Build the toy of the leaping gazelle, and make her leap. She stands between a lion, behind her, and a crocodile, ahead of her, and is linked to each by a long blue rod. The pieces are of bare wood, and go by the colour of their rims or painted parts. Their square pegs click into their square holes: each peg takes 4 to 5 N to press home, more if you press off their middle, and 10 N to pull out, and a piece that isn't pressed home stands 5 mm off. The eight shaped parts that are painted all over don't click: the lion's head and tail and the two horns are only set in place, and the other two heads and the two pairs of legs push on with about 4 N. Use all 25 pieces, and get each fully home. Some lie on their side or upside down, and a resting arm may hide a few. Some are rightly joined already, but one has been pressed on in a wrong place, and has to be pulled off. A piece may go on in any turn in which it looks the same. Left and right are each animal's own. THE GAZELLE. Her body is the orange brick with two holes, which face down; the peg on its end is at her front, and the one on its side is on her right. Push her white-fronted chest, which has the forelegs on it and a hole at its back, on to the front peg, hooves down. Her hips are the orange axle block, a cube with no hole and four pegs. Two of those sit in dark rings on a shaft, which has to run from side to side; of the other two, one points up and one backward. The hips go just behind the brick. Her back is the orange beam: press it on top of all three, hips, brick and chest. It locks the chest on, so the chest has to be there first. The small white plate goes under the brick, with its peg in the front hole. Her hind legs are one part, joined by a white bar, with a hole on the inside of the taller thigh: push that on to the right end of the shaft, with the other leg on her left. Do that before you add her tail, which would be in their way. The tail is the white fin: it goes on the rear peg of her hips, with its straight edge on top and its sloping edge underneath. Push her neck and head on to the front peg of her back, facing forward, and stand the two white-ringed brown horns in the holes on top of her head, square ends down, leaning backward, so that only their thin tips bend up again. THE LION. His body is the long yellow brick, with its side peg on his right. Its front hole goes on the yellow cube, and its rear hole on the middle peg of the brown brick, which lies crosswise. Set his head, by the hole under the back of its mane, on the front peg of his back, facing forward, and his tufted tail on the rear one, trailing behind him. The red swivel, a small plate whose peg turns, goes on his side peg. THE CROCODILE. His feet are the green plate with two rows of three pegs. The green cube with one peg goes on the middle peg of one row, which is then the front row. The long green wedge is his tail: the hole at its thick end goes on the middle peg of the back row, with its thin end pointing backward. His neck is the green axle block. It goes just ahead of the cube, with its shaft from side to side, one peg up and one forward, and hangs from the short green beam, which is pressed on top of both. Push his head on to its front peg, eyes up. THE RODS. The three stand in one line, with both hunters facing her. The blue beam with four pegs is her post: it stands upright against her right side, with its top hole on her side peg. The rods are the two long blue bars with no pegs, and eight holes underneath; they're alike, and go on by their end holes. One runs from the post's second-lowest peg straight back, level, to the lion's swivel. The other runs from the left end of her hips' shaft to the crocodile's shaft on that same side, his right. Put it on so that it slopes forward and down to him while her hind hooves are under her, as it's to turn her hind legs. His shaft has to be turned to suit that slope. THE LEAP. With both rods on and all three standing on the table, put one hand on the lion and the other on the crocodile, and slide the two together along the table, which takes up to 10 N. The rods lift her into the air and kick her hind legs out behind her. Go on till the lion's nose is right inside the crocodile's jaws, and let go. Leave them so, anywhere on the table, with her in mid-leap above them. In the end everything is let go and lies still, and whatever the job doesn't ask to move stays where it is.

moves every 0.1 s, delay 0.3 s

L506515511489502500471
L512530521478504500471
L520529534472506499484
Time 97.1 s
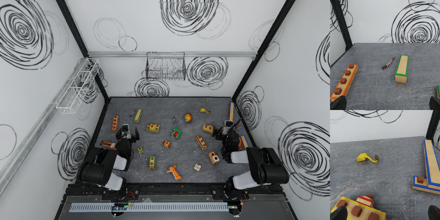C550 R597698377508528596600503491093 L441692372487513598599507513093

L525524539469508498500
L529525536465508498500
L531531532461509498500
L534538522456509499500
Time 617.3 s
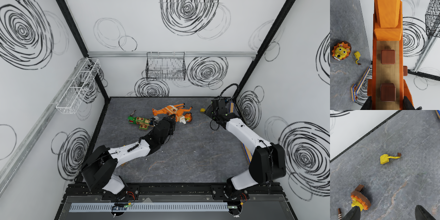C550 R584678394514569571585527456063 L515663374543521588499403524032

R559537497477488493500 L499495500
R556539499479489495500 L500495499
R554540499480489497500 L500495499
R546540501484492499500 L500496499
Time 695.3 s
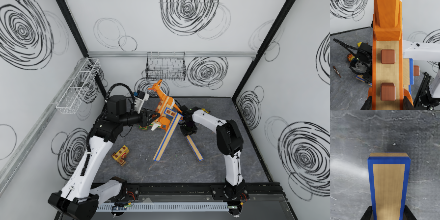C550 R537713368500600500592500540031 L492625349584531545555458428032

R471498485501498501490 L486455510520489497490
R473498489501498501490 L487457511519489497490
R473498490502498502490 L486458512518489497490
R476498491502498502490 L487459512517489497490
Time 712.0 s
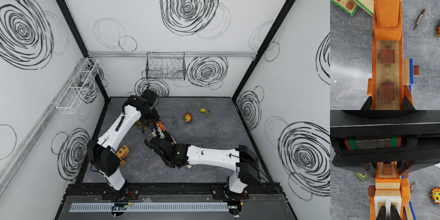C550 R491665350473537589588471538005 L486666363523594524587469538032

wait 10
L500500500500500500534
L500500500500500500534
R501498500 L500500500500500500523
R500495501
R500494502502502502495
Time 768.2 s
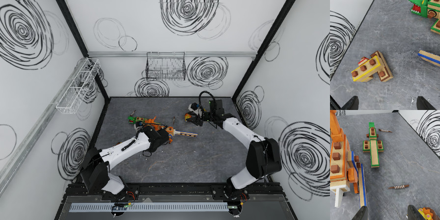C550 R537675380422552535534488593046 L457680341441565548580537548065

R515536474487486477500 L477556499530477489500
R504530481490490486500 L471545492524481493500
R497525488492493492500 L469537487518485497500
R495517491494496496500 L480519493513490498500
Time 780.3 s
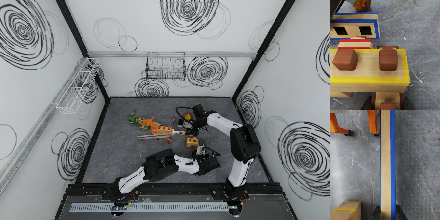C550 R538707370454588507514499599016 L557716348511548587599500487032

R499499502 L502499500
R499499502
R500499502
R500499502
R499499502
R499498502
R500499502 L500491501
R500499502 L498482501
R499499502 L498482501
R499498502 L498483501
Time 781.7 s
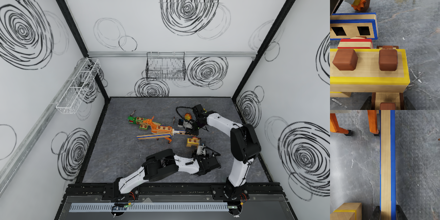C550 R538707370454588507514499599016 L558716347512548587599500486032

R499499502 L500494504
R500498502 L501494503
R500499502 L501494503
R500499502 L500494502
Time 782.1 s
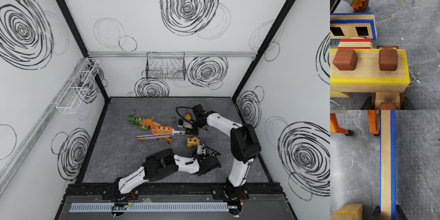C550 R538707370454588507514499599016 L558716348512549586599499486032

R500499502 L500494502
R499499502 L499495502
R499499502 L499495502
R500499502 L499495502
R500499502 L499495502
R500499502 L499495502
R499499502 L499495502
R499499502 L500495502
R499499502 L500495501
R500499502 L501495500
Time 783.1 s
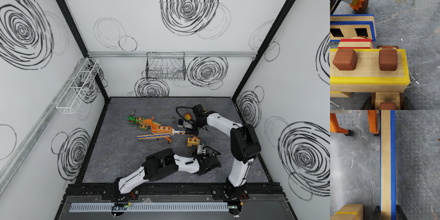C550 R538707370454588507514499599016 L558715348512549586599499486032

R499499502 L501495500
R499499502 L501495500
R499499501 L501495500
R500499502 L501495500
R499499502 L501495500
R499499502 L501495500
R499499502 L501495500
R500499502 L501496500
R500499502 L501496500
R499499502 L501496500
R499499501 L501496500
R499499501 L501496500
R499499502 L500490495501501499490
R500499502 L500484490503502499490
R500499502 L499486490503502499490
R499499502 L497492492
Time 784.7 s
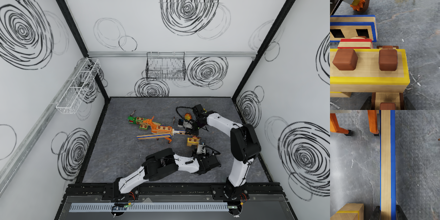C550 R538707370454588507514499599016 L558715348512549586599499487032

R499499501 L497504495501500502490
R499499501 L496511498500500504490
R500499502 L496514500500500504490
R499499502 L496516502499500504490
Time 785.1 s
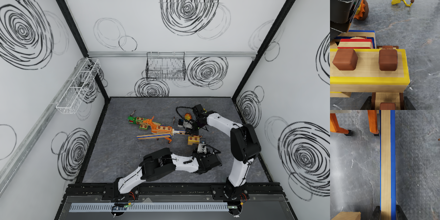C550 R538707370454588507514499599016 L559710348515547587599495486032

R499499502 L497517502499500504490
R499499502 L498517501499500503490
R500499502 L498517501499500503490
R500499502 L498517500499500503490
R499499502 L498517500499500503490
L498517500499500503490
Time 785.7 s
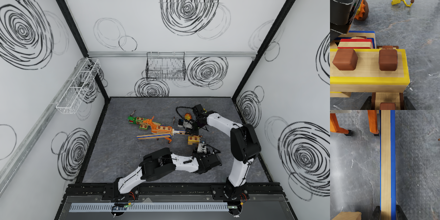C550 R538707370454588507514499599016 L559710348515547587599495486032

R499499501 L498517500499500503490
R499499501 L498517500499500503490
R499499502 L498516500499500503490
R499499502 L498514500499500503490
R500499502 L498509500
R500499502 L499503500
R499499501 L499503500
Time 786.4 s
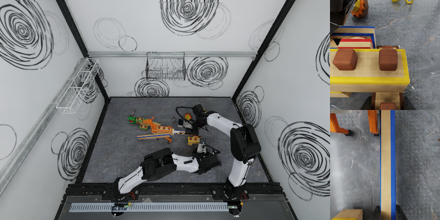C550 R538707370454588507514499599016 L559712348514548587599496486032

R499499501 L499503500
L499503500
L499503500
L499503500
L499503500
L499503500
L499502500
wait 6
L499502501
L499503502
L499503502
L500502502
L500501502
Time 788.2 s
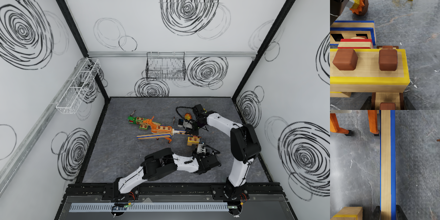C550 R537707371454588508513498599016 L558713349514548586599497486032

L500500502
L501500503501500500490
L501500503
L501500503
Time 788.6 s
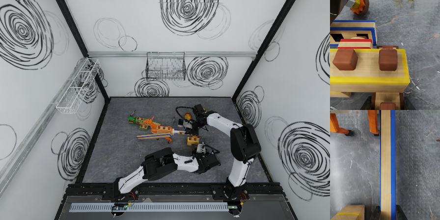C550 R537706371454588508513498599016 L558714349513548587599498486032

L501499504501501501490
L501498504
L501499505
L502492506502498498490
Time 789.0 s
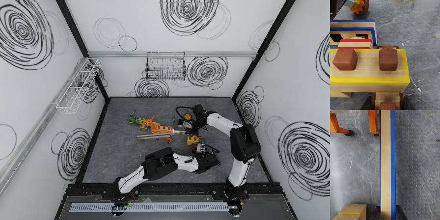C550 R537706371453588508513498599016 L558715350513548587599499486032

L503486507504496496490
L507492501501499497490
L510499496498502497490
L504506495497502499490
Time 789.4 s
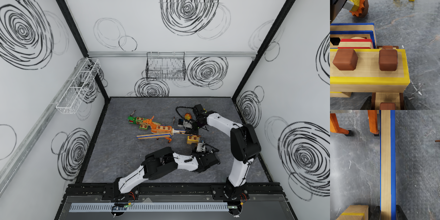C550 R537706371453588508513498599016 L558714352513548587599499486032

L499511496496501501490
L498512496496501502490
L494506500498498502490
L490500504501496502490
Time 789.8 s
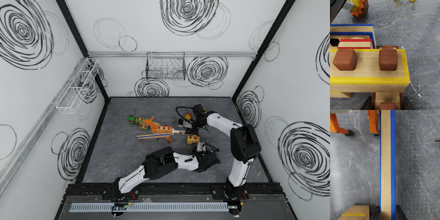C550 R537706371453588508513498599016 L559714352513548587599499486032

L493500503501497501490
L497500501500498500490
L499499500500499500490
L500499500500499499490
L500499500
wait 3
R500500495498500500490 L501499503
R500500492496500500490 L500498506501500499490
R501501488494500500490 L500498507
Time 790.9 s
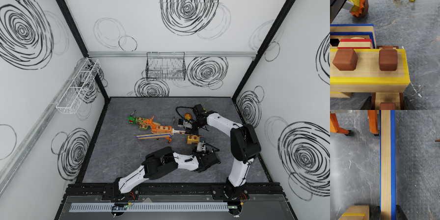C550 R537706371453588508513498599016 L559714352513548587599499486032

R501502486493500500490 L500497507502500499490
R501502483491500500490 L500497508
R502503479490500500490 L500496509502499498490
R501502480490500500490 L499496509
R501502480490500500490 L499496509
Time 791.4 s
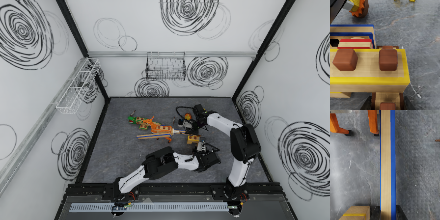C550 R538706371453588508514498599016 L559714352513548587599498486032

R501502481491500500490 L499496508
R501502481491500500490 L499496508
R500501486494499500490 L499497507
R500501490496499500490 L499497506501499499490
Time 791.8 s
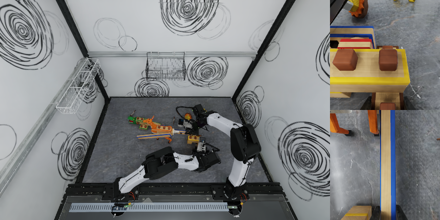C550 R538707371453588507514499599016 L559714352513548587599498486032

R500500492497499500490 L499498506
R499500494498499501490 L499498505501500500490
R499499497500499501490 L499499505
R499498500501498501490 L499499504
R499498502503498501490 L499500503
R499498501 L499500503
L499500503
R499499498 L499500503
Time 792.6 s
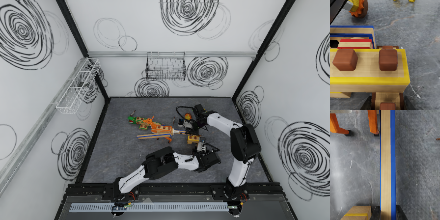C550 R538706371453588508514499599016 L559714352513548587599498486032

R499499498 L499500503
R499499498 L499500503
R499499498 L499500503
R499499498 L499500503
R499499497 L499500502
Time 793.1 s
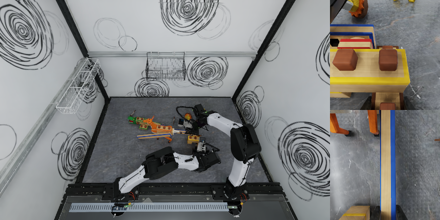C550 R538706371453588508514498599016 L559714352513547587599498486032

R499500497
R499500496
R499500496
R499499496
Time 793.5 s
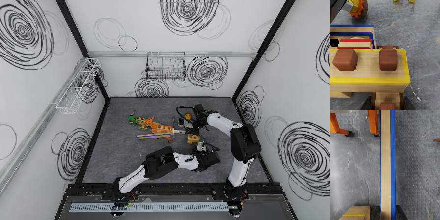C550 R538706372453588509513497599016 L559714353513547587599498486032

R499499496
R499499496
R499500496
R499499496
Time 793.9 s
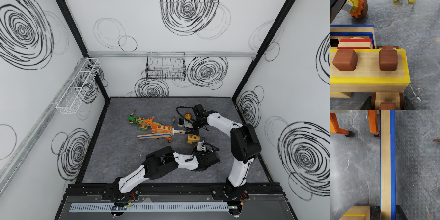C550 R538706372453588509513497599016 L559714353513547587599498486032

R499499496
R499499496
R499499496
R499499496
R499499496
R499499497
R499499497
R499499498
R499499498
R499499495498500500490 L499499502
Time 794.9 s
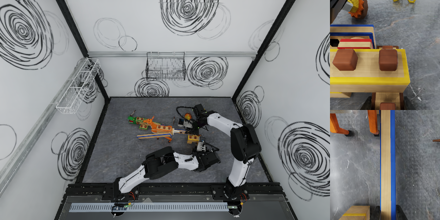C550 R538706372453588509513497599016 L559714353513547587599498486032

R499499493496500500490 L499498504
R500500489495500500490 L500498503502499500490
R500501486493500500490 L501498503504499500490
R500501483491501500490 L499497505504500499490
R501502480490501500490 L497495506503501499490
R500502481490501500490 L498493505500501499490
R500501482491500500490 L498491504497500499490
R500501482491500499490 L500491503496498499490
